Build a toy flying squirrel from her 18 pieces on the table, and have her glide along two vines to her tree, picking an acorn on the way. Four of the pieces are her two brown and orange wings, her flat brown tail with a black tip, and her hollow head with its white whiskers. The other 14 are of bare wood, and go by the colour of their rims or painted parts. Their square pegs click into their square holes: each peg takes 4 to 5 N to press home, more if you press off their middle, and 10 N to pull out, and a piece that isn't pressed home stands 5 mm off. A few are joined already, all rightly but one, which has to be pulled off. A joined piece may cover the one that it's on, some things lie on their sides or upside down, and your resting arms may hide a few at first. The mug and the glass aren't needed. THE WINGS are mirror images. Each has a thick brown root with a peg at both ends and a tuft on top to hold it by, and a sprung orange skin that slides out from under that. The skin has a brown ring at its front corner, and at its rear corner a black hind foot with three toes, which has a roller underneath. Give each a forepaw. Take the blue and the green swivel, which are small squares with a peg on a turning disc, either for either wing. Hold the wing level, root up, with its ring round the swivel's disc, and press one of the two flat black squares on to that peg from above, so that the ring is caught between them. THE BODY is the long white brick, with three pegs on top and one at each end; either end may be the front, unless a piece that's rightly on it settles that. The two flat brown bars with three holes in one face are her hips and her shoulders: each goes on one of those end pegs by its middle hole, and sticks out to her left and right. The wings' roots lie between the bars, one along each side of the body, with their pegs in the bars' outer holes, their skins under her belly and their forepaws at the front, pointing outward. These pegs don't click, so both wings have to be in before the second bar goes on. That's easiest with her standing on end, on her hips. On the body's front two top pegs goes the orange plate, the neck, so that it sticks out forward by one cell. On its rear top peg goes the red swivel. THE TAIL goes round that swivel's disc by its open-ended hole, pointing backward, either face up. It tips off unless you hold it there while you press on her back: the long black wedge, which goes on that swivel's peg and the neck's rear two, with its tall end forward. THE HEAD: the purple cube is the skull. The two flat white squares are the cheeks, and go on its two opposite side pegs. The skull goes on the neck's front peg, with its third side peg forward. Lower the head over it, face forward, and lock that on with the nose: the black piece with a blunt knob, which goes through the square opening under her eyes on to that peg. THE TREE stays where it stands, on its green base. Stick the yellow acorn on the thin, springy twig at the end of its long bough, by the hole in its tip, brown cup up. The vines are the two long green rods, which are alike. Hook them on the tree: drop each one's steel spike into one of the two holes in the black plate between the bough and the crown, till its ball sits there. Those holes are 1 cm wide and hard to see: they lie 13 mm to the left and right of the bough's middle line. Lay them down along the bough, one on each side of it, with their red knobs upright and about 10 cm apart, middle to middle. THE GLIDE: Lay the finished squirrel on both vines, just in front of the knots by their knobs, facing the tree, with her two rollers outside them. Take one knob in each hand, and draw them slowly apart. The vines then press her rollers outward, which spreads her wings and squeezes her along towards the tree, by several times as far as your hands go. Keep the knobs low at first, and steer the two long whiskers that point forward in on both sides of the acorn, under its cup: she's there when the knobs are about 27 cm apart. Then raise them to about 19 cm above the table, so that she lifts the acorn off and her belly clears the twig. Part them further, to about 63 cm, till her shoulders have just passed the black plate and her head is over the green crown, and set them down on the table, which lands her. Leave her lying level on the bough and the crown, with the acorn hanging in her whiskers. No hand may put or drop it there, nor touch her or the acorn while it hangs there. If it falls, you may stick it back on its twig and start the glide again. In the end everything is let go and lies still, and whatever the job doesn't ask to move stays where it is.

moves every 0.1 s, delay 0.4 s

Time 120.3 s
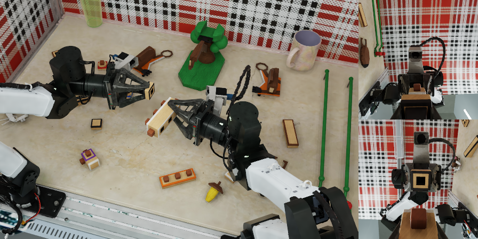C550 R495675409414498552499600502031 L484674422599499487499400500031

R500502499 L500506501
R499502499 L500505501
L500505501
L500505501
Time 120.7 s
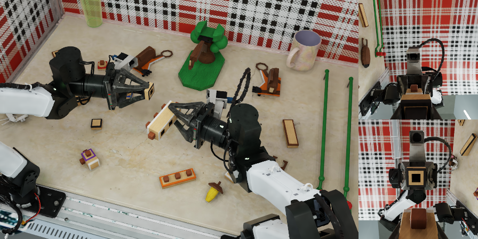C550 R495677408414500552500600500031 L483675422599499487499400500031

L500505501
L500505501
L500505501
L500505501
L500504501
L500503501
L500502501
hold
L489511505503493505490
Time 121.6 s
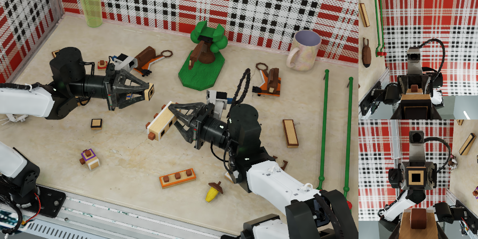C550 R495677408414501552500600499031 L483676422599500488500400501031

L477521508506486510490
L461534513510484521490
L451544516513485532490
L445556518512489542490
L443563515510494549490
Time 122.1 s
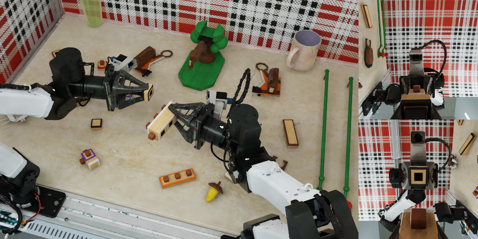C550 R495677408414501552500600499031 L482677423600502491502400500031

L439566510508497552490
L435568505507499553490
L433566502507500553490
L433561503508500553490
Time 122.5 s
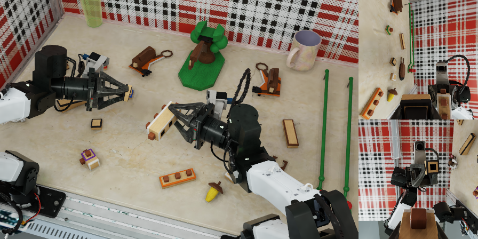C550 R495677408414501552500600499031 L467686430595528513529405489030

L433554508509500553490
L432550514510499552490
L433548516505505550490
L434549515499509549490
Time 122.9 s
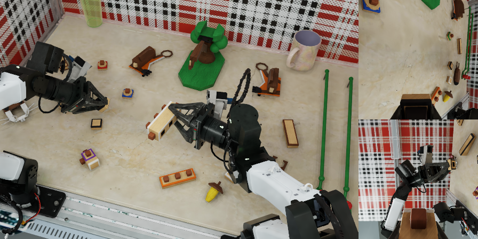C550 R495677408414501552500600499031 L448705435569568523572432486031

L450543509495509537490
L468532505497508524490
L485519504500505512490
L493517503501503506490
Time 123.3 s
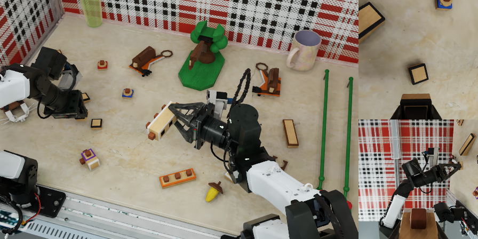C550 R495677408414501552500600499031 L430720439530591529595475481031

L496514502500501503490
L498511501
L499506501
L499504501
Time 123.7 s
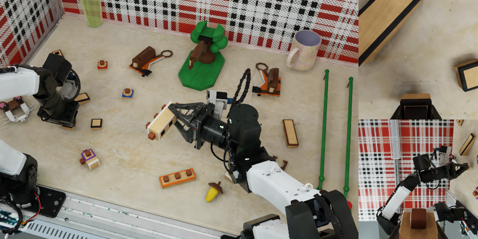C550 R495677408414501552500600499031 L421731440508597523597497475031

L499504499
L499504498
L499504498
L499504497
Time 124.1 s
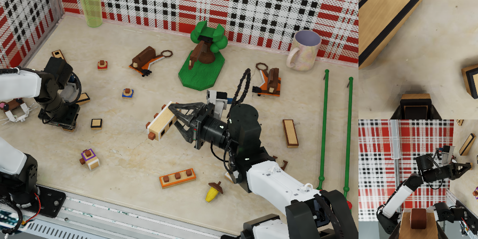C550 R495677408414501552500600499031 L420733441508597524597499474031

L498504497
L499504497
L499504497
L499504497
L499504497
L499504497
L499504497
L499502498
L499501498
hold
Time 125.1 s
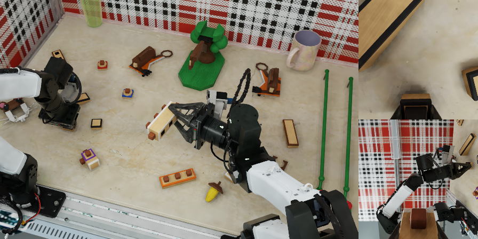C550 R495677408414501552500600499031 L420734441507597524597499474031

hold
L500500499500500500524
L500500499500500500524
L500500499500500500521
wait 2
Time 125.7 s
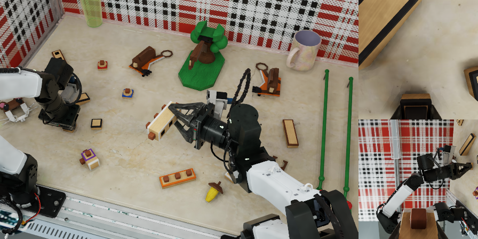C550 R495677408414501552500600499031 L420734441507597523597499474031

hold
L500494499
L499489498
L499474495
L498461493
L496452505500497500500
L494451514499494500500
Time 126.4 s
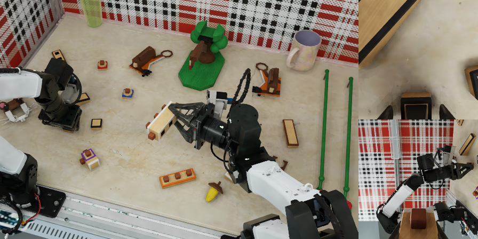C550 R495677408414501552500600499031 L420734440507597523597500474053

L487467533497487501500
L483483547495482501500
L480494558495478501500
L480495564498477500500
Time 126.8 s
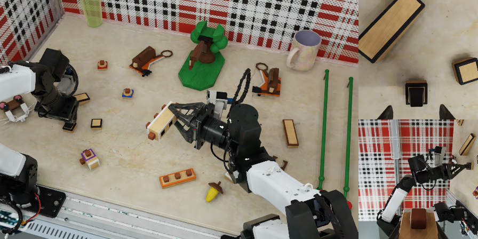C550 R495677408414501552500600499031 L420723442507596527597499475053

L481491568501476500500
L481489569502475499500
L481490569501475499500
L480492567500474499500
